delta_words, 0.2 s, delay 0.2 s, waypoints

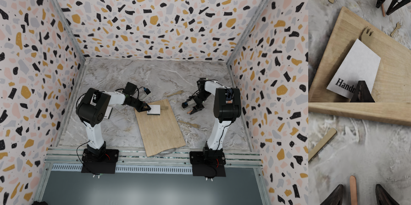R 249 945 489, -38 91 -19, -44 1 90, 50. L -16 920 484, 79 61 -4, 38 -54 -75, 0. Camera 960, 1 87 50, 100 -2 0

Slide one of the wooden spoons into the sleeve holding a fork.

R left 3 up 1 away 20 cw 7 open 1 L tipaway 1 tipleft 1 open 1
